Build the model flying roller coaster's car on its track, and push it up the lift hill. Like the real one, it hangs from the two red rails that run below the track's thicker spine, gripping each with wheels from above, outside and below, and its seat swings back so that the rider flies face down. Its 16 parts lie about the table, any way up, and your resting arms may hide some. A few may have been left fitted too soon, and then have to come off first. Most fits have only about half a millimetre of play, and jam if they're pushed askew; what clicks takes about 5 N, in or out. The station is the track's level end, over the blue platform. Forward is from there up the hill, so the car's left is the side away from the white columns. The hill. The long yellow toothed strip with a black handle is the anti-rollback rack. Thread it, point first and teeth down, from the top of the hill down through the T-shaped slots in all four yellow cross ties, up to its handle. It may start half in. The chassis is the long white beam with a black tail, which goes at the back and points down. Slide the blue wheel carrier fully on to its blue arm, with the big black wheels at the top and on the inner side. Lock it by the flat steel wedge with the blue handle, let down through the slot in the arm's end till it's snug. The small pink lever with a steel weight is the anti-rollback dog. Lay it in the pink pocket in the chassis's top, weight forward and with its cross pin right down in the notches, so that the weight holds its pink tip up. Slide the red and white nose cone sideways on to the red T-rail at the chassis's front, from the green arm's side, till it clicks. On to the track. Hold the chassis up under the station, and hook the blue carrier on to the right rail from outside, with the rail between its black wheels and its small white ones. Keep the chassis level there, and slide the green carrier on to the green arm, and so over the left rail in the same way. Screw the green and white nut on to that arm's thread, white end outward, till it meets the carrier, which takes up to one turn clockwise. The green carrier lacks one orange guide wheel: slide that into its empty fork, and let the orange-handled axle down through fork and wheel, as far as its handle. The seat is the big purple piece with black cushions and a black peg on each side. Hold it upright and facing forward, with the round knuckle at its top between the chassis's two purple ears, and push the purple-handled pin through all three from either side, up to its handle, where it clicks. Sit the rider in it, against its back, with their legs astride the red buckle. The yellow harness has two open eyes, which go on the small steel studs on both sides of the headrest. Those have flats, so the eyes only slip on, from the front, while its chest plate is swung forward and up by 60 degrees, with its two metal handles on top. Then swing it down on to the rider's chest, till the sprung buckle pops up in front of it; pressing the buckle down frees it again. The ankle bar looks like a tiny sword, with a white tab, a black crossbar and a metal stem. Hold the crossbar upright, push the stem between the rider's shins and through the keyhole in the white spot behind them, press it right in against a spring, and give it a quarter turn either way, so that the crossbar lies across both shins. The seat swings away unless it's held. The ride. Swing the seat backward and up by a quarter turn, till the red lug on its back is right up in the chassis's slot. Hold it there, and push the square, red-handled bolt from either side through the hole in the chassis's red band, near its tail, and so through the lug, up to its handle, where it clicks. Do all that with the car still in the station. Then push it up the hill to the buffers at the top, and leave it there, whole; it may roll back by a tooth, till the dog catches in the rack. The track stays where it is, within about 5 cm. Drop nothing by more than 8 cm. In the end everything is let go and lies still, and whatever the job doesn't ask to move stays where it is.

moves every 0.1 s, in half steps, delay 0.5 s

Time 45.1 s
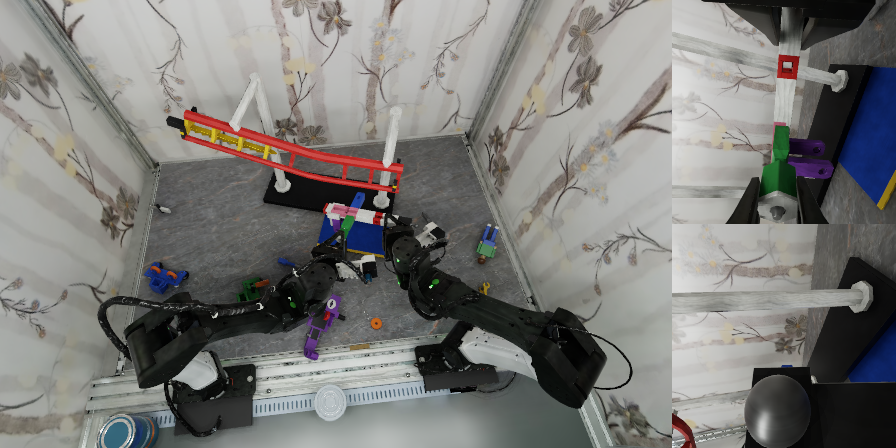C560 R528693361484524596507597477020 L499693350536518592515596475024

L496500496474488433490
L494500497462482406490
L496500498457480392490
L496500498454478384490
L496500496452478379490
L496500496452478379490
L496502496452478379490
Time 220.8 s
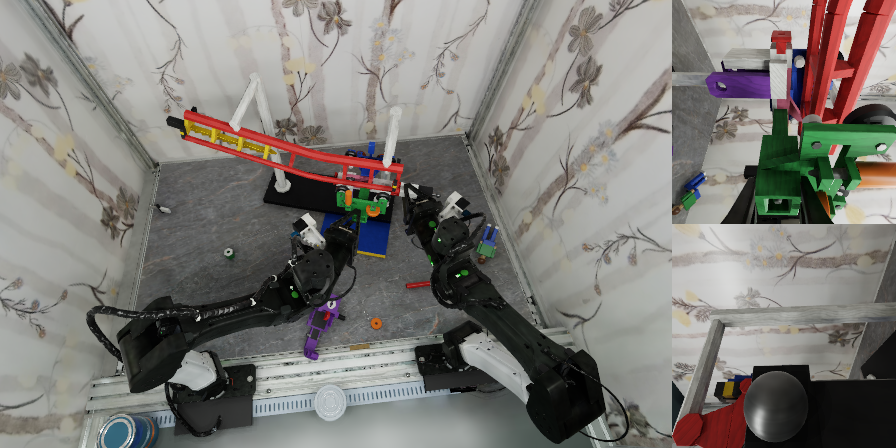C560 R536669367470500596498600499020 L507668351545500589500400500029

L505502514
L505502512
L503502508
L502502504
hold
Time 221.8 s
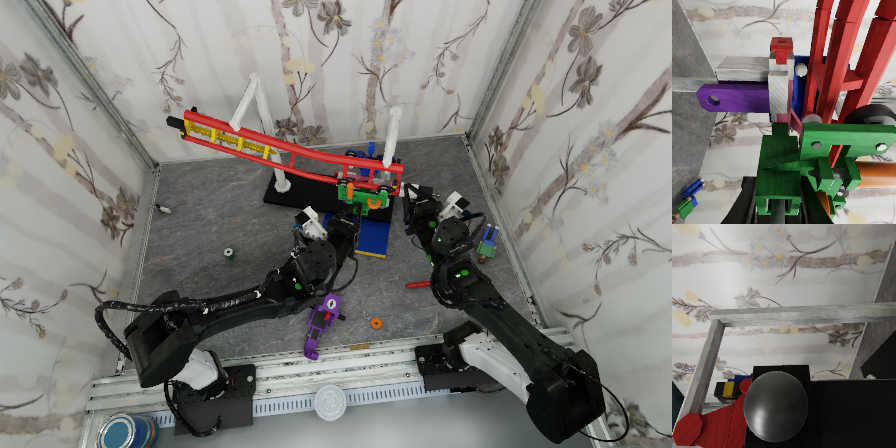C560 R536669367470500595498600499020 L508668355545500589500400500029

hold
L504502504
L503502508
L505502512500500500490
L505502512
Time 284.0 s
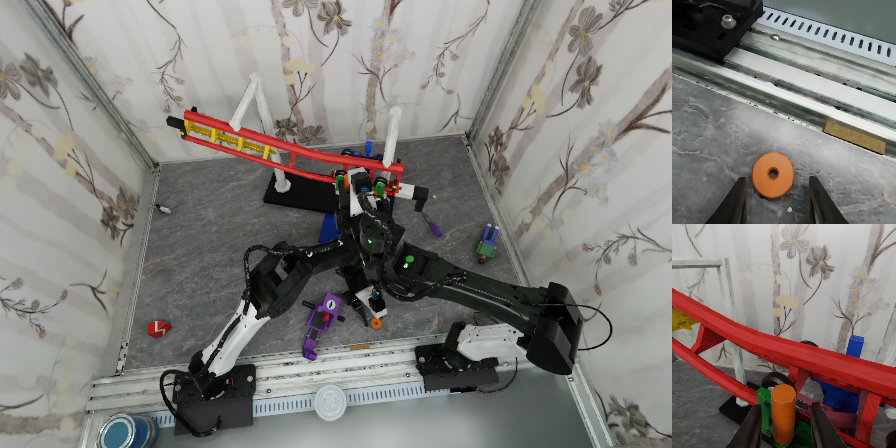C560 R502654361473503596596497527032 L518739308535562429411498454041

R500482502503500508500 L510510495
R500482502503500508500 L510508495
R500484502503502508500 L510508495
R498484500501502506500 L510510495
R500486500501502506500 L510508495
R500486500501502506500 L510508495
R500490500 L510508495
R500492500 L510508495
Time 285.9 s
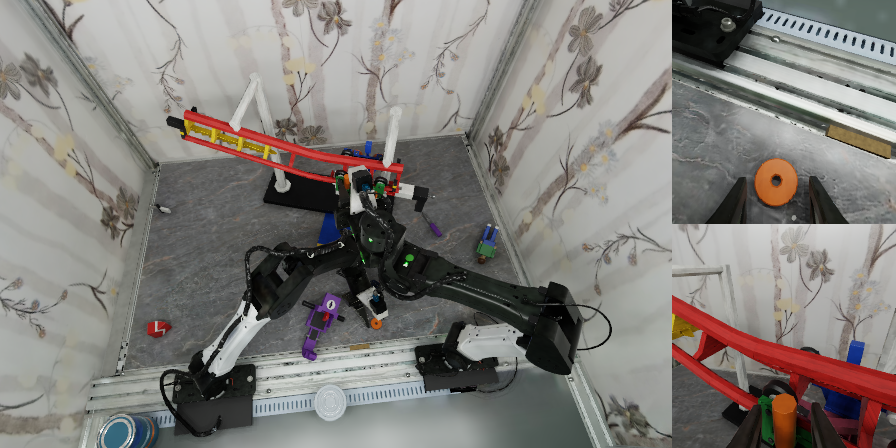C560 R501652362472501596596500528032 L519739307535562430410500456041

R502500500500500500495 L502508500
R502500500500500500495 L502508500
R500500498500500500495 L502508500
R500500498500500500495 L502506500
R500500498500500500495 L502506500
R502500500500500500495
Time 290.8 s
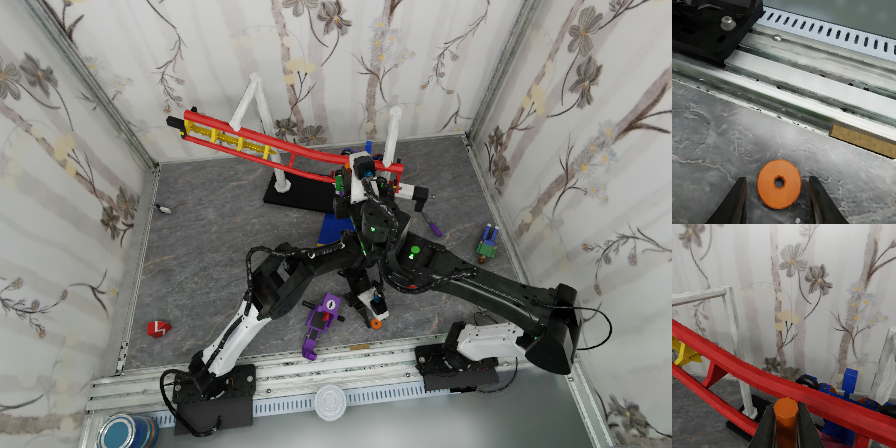C560 R501643362472500596596501528015 L520740307535562430410500456041

R580504455493502491494 L496498496498500502482
R580522457489502487494 L496498496498500502482
R569538466485502485490 L496500496498500502490
R573546470483502484490 L498488496498498502490
R579548475481504486490 L500476496498496502490
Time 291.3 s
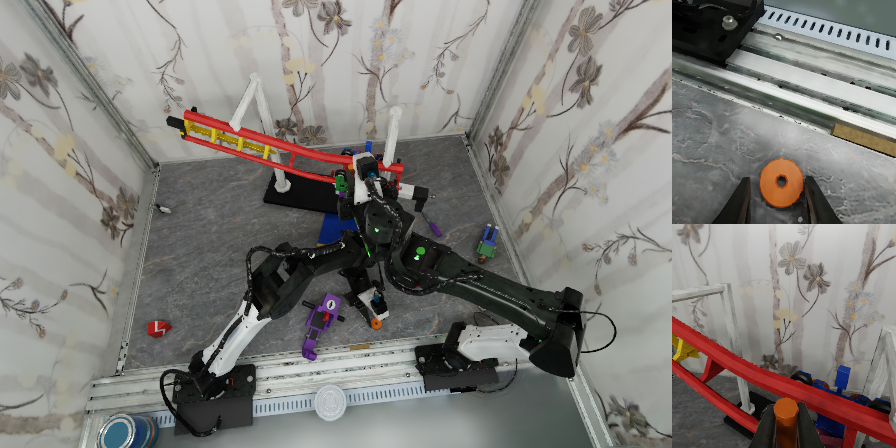C560 R507640359473501596596500527014 L520740307535562430410501456036

R574548478483502486490 L500470496498494502490
R574550482481502490490 L502458496498492502490
R569552488479500492490 L504450496498490502490
R563556493477498492490 L506442497498490500490
R535550493481494492490 L507442495498492498490
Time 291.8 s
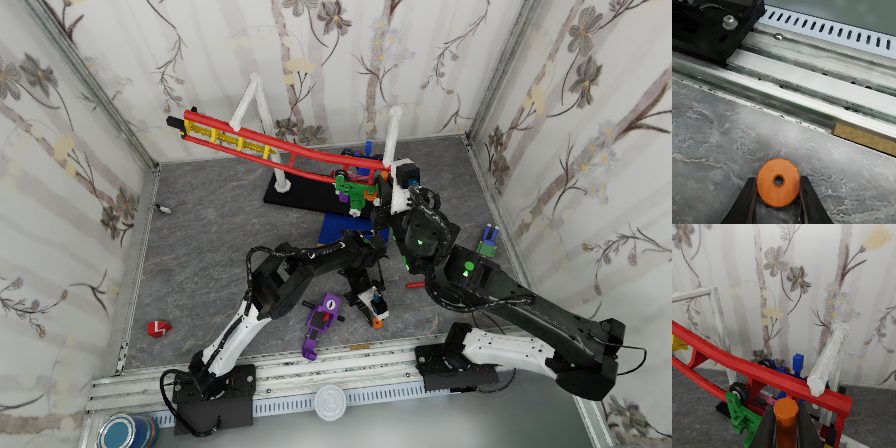C560 R523638351476506597597499525014 L520740308535562430410501456029

R523542494482492494490 L507444493497494494490
R518532496486492497490 L509444493497496492490
R522530502486494499490 L509444491495498490490
R520520498490494501490 L509444491495498490490
R512512495494492501490 L509444491495498490490
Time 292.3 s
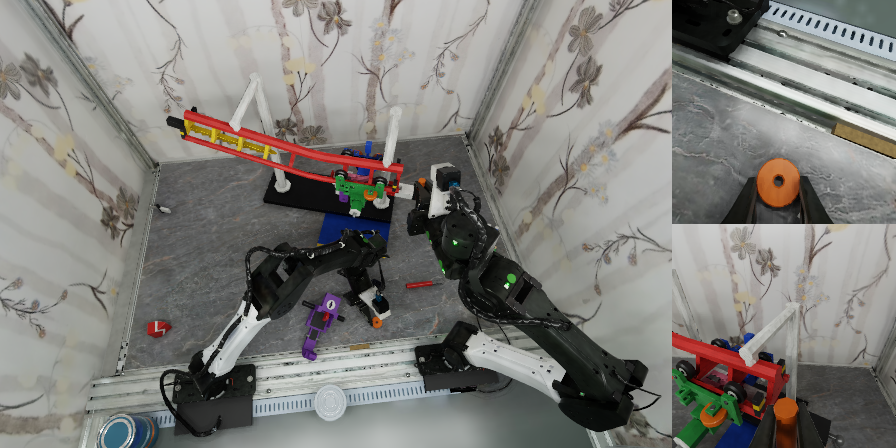C560 R539641350482513598598499518014 L520740308534564432412498453029

R508508495494492501490 L509444491495498490490
R508506495496494502490 L509444491495498490490
R510504495496494502490 L509444491495498490490
R510502495498494502490 L509446491495498490490
R507500495498494502490 L507456491495498492490
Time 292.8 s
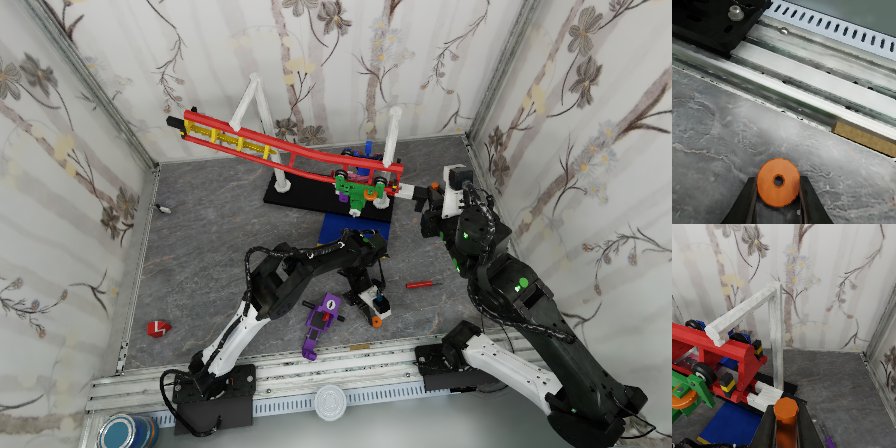C560 R545646350483521596598498517014 L520740308534565432412497453029

R499498494500492502490 L505476490495498493490
R495496493502492500490 L503490490492498497490
R495498493502494500490 L503496490492498499490
R497496494 L503496490492498499490
R497496494 L503496490492498499490
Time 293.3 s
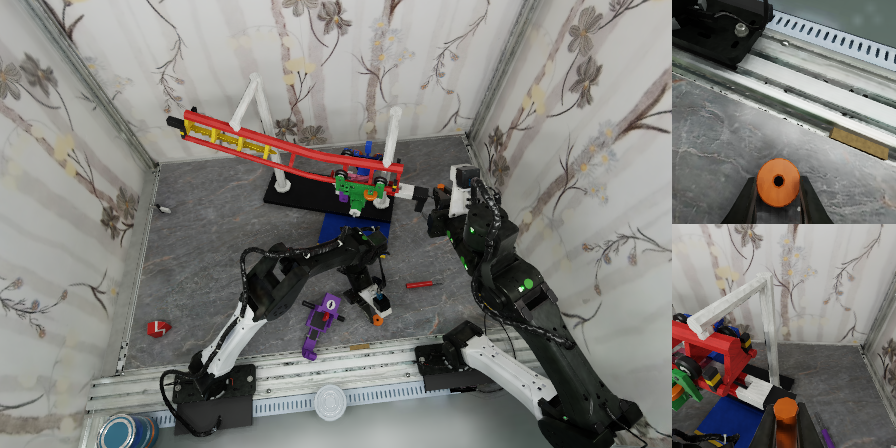C560 R548648351484524596599500516014 L521735308536565433412500452029

R497496494 L503496490492498499490
R497496494 L503496490492498497490
R499496494 L501498492494498499490
R499496494 L501498494
R496498496 L501498494
R496498498 L501498494
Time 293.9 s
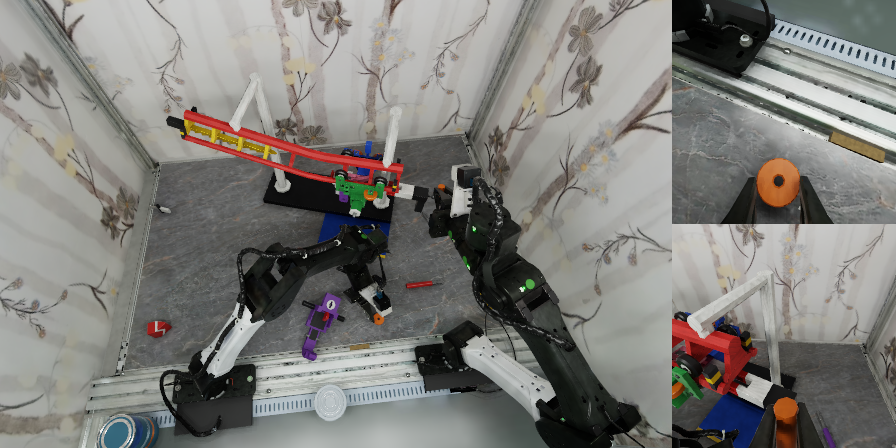C560 R548648351483525595598500518014 L521733308537564433412501452029

L501498494
L501498494
L501498494
L501500494
L500500496
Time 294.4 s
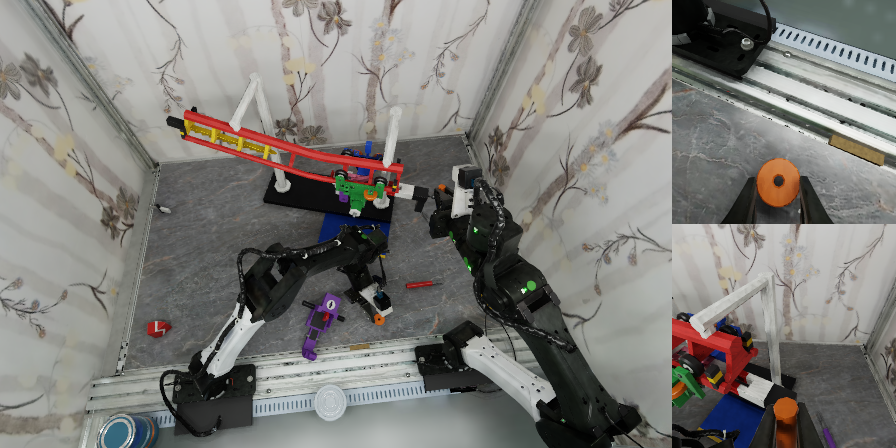C560 R548647350482524595598500518014 L521733308537564432412500452029

hold
hold
hold
hold
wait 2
L499478484502484498490
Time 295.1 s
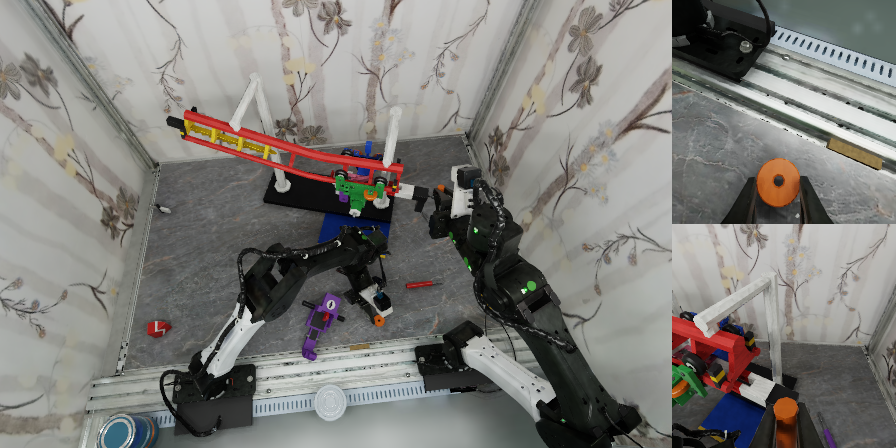C560 R548647350481524595598500520014 L521733307537563432413499451029

L499458466506468497490
L504438456508456495490
L525422466515448489490
L535428485515442487490
L531444493513438491490
L528452502510436495490
L529448509510434495490
L529442517513432493490
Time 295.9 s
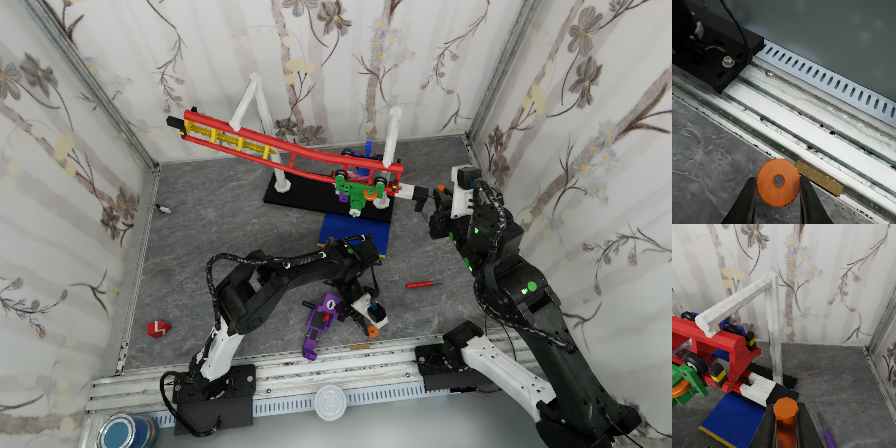C560 R548647350481524595598500520014 L516724297547563438421498439029

L524440520513430491490
L520440526511430491490
L517440532509428491490
L517440540509428491490
L512440543509426491490
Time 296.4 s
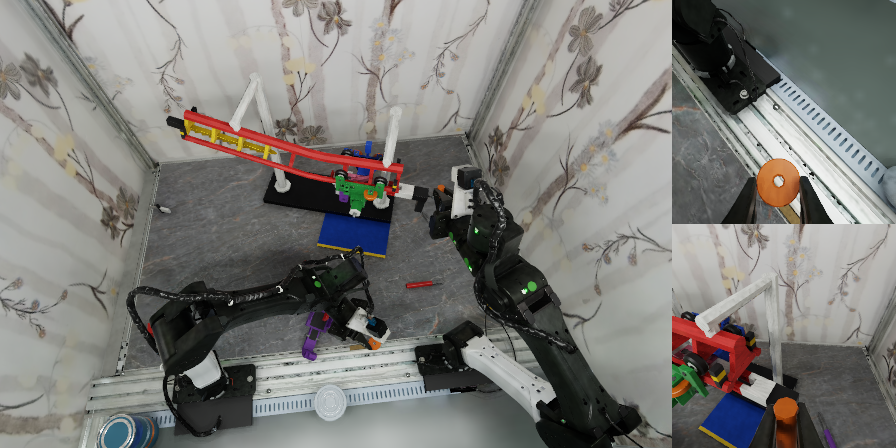C560 R548647350481524595598500520014 L516713288564565458445500417029

L508440549507426491490
L503440554507426491490
L499442562507426491490
L494442566505426492490
L494434572505426492490
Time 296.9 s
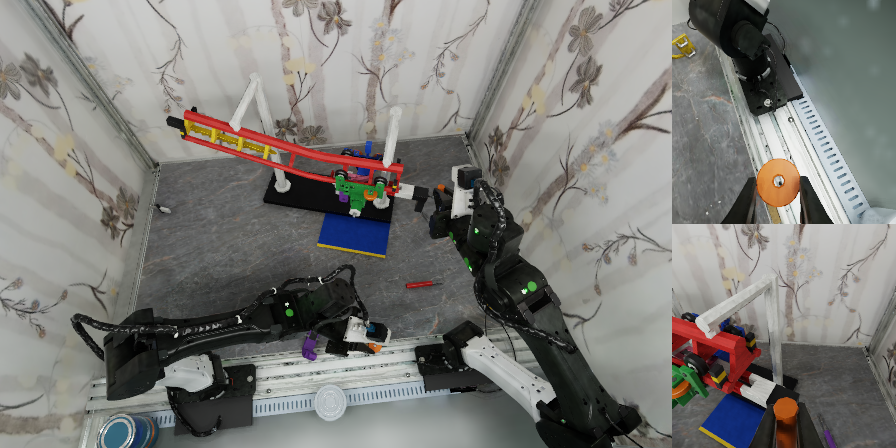C560 R548647350481524595598500520014 L515702286575565483476503403029

L493424578507424489490
L493416584507424487490
L486418587507426487490
L482418595507426489490
L479420599509428491490
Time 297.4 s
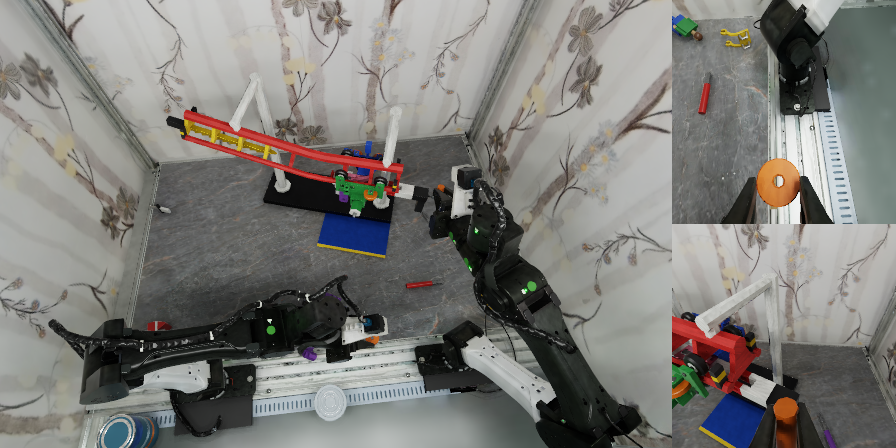C560 R548647350481524595598500520014 L512695289575565510511503401029

L479424605509428493490
L476434610507428495490
L472444618506428497490
L469446620508430497490
L475454598508442497490
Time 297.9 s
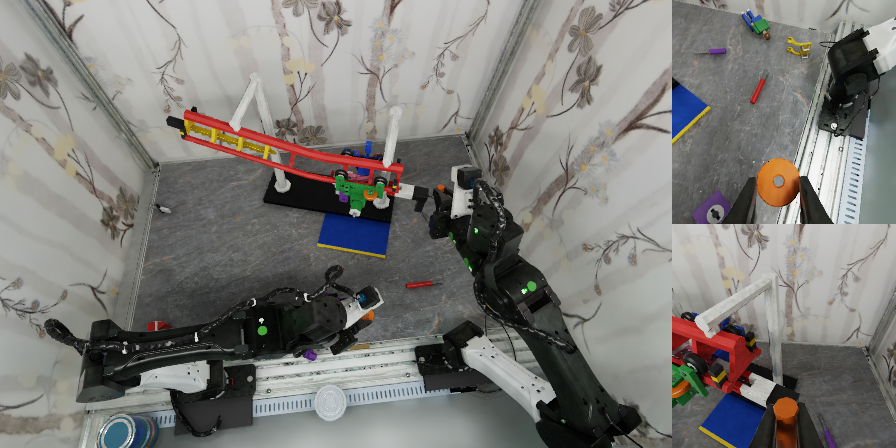C560 R548647350481524595598500520014 L510683299569563536545501411029

L475454596510446497490
L475454600510446499490
L477454600510450499490
L477452604512450499490
L473454606512450499490
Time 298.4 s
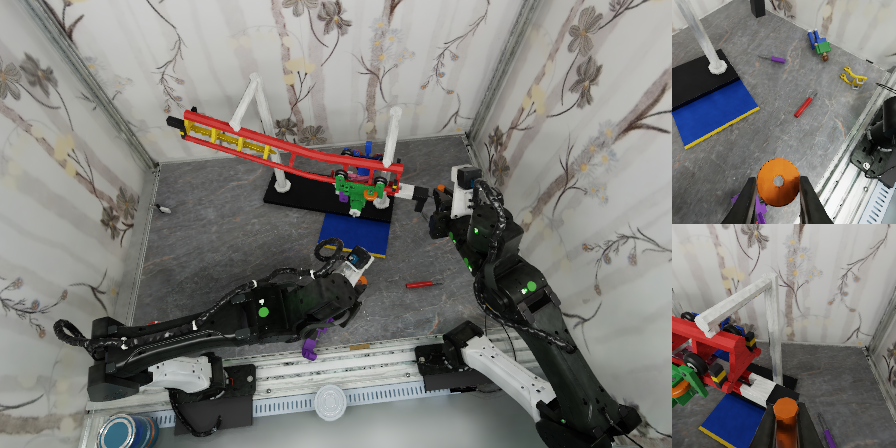C560 R548647350481524595598500520014 L506673315554563556573499431029

L473454606512450499490
L475460600512454501490
L478468586512462501490
L481474577512468503490
L482478569512470503490
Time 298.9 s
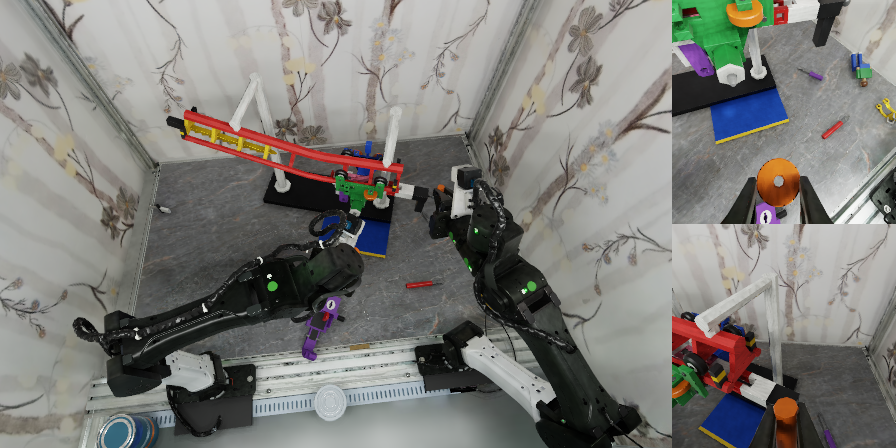C560 R548647350481524595598500520014 L503667328539563567587499450029

L486476563512474503490
L489480553514478501490
L492484549514482501490
L494486550514484501490
L497488552514484501490
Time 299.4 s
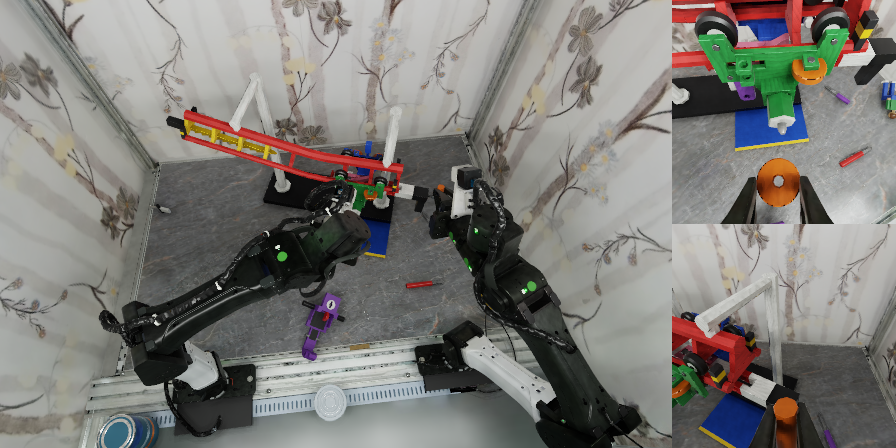C560 R548647350481524595598500520014 L500663340528564572594498465029

L501488554514486501490
L503486554514486501490
L504484549514488501490
L504480543514490499490
L503482538514490501490
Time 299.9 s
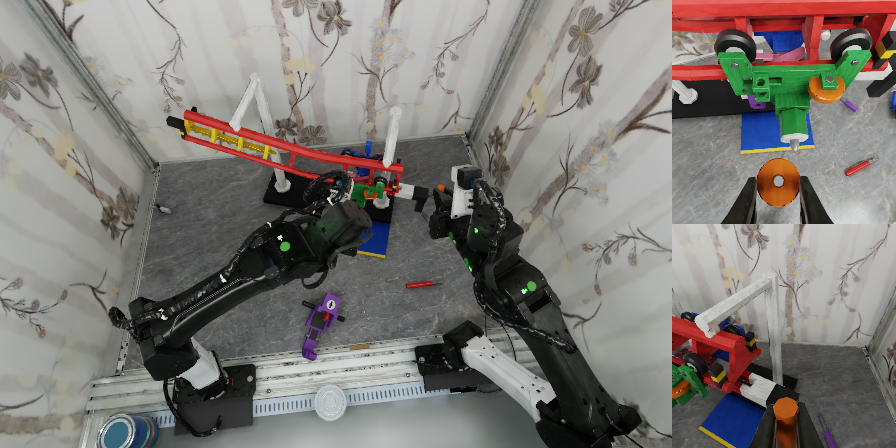C560 R548647350481524595598500520014 L499662344525564573595499469029

L503482536514490501490
L503482536514490501490
L501484536514490501490
L501486534514490501490
L501486534514490501490
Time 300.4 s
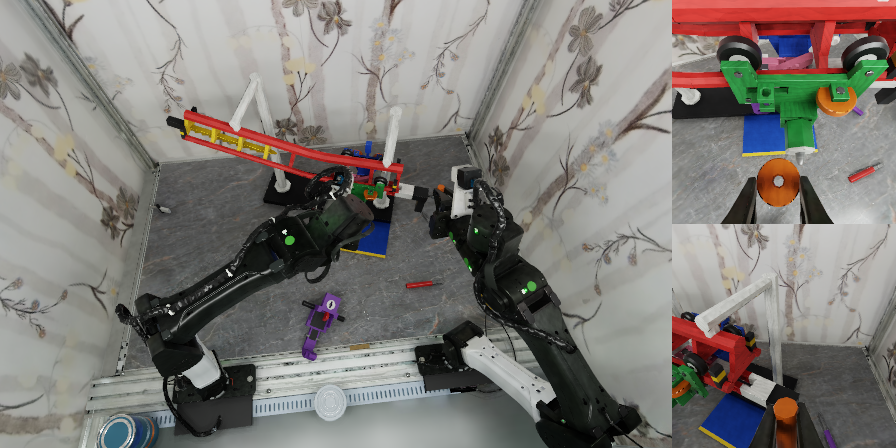C560 R548647350481524595598500520014 L500663346523564573596499471029

L501486534514490501490
L501486536514490501490
L501486534514490501490
L499484532514490501490
L499480530514492499490
L499480530514492499490
L499480530514490499490
L500480528514490499490
L498480528512490499490
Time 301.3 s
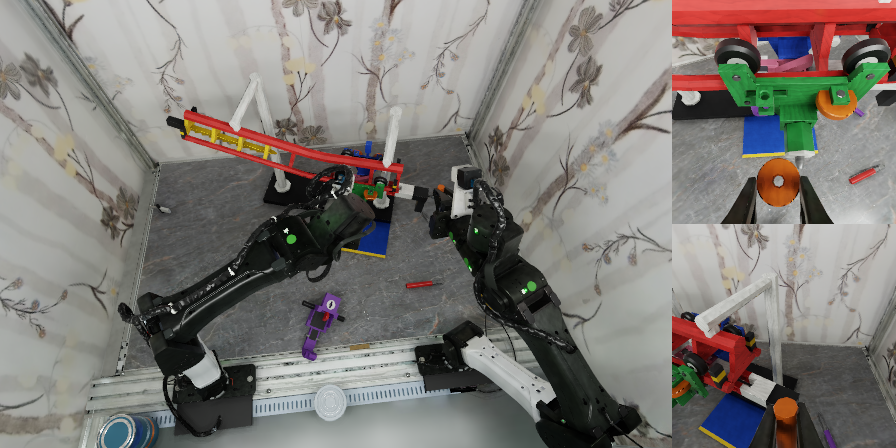C560 R548647350481524595598500520014 L500663347523564573596499471029

L500482528512490499490
L500482528512492499490
L498484528512492499490
L498484528512492499490
L500484526512492499490
L500484526512492499490
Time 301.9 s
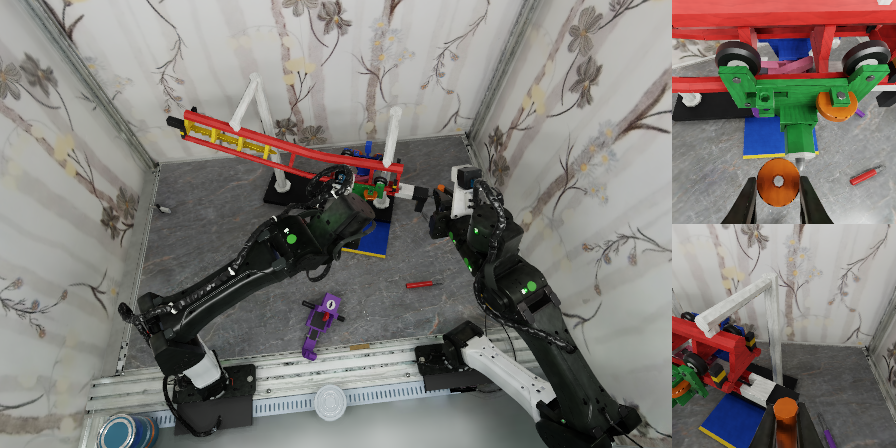C560 R548647350481524595598500520014 L500663347523564573596500471029

L500486526512492499490
L500486526512492499490
L500486526512492499490
L500486526512492501490
L500486524512492501490
L498488522510492501490
L498488522510492501490
L500488520508492499490
L500488520508494499490
L498484526508498501490
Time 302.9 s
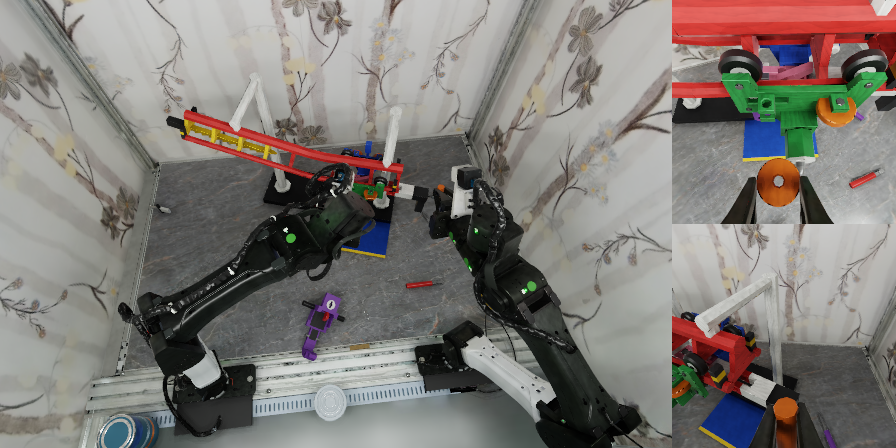C560 R548647350481524595598500520014 L500662348522563575596500471029

L497476532508502503490
L499478536508502503490
L507482533506502501490
L510492527
L512496521
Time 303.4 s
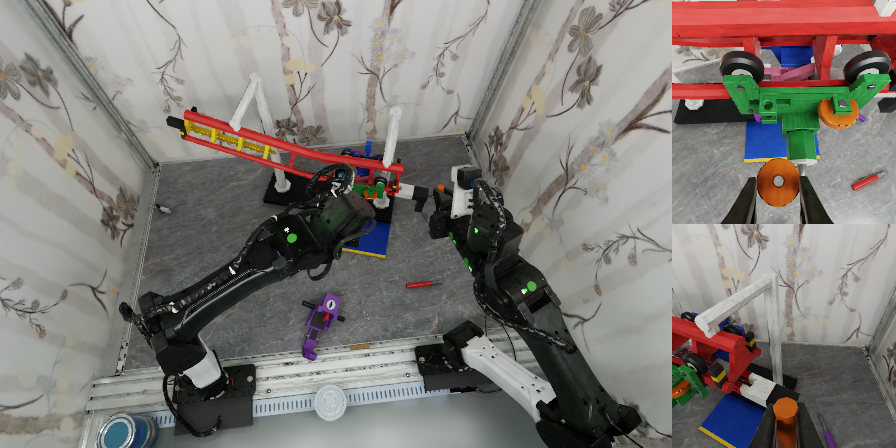C560 R548647350481524595598500520014 L500662349522563575596500472029

L509496517
L507492513
L505490512
L505490512506498499490
L505490512506498499490
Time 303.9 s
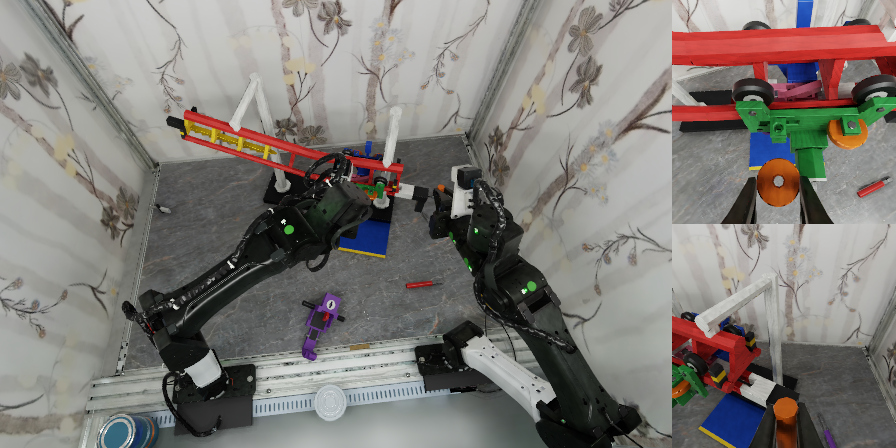C560 R548647350481524595598500520014 L499661353522562575596502471029

L505490512506498499490
L505490512506498499490
L505490512504498498490
L505492512
L503492510
L499494510
L499494508
L499496508
L499496508
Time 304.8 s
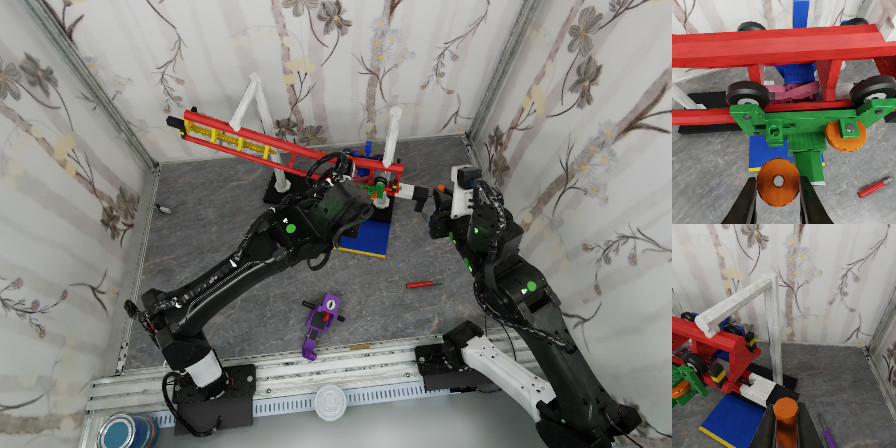C560 R548647350481524595598500520014 L500660353522562575595502470029

L499496508
L499496508
L499496508
L499496508
L499496508
L499496508
L499496506
L498498504
L498498504
L498498502
L496498504
L495496506504500500490
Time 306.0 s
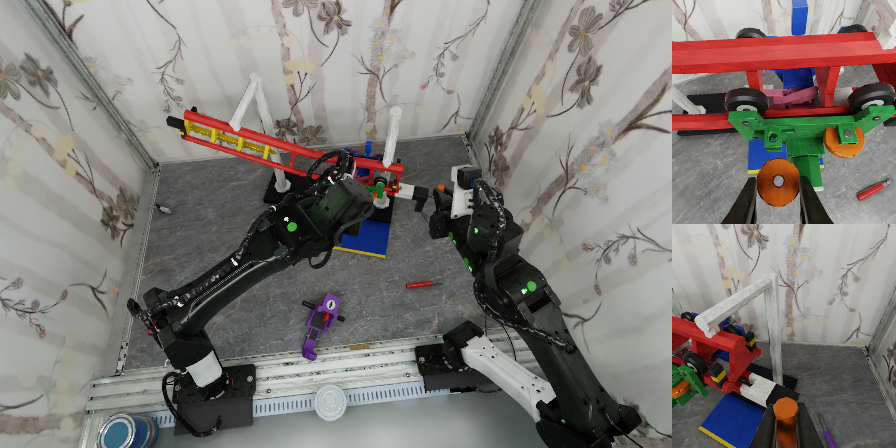C560 R548647350481524595598500520014 L500660354522561576595502470029

L495496508
L495498508
L495500508
L497502508
L501504510
L503504514
L504504518
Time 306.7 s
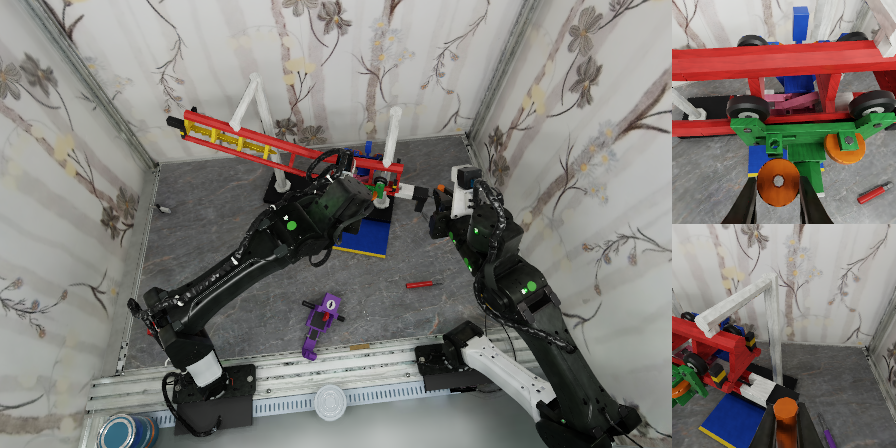C560 R548647350481524595598500520014 L500659355523560576595502470029

L500500500
hold
L500500500
hold
L498502498
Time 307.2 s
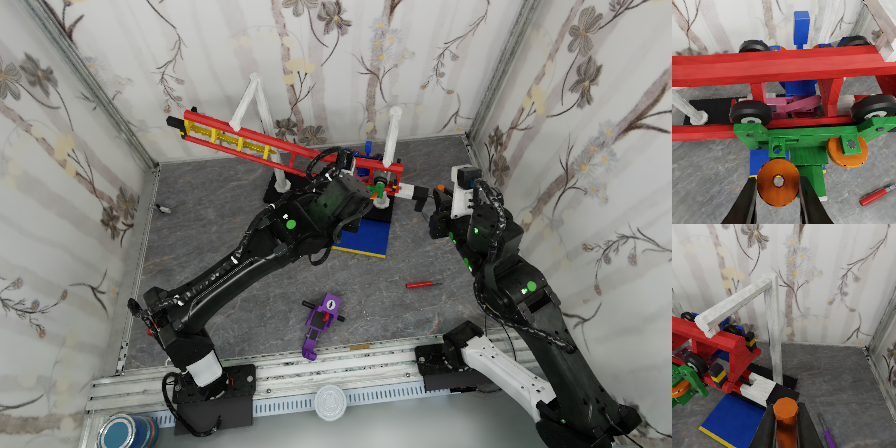C560 R548647350481524595598500520014 L500659355522560577595503470029

L498502496
L496504496
L496508496
L496508496
L496504496
L496500496
L496500496
L496500496
L496500496
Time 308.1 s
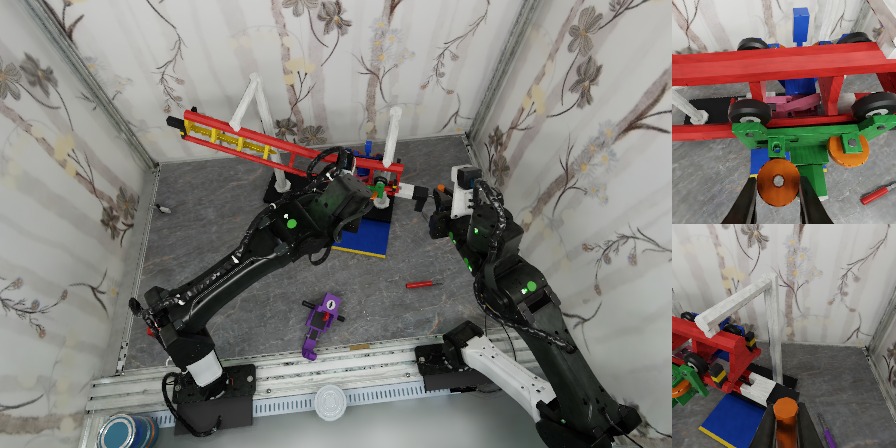C560 R548647350481524595598500520014 L500660356522561576595504470029

L496500496
L496500496
L496500496
L496500496
L494500495
L494500495
L494500495
L494500495
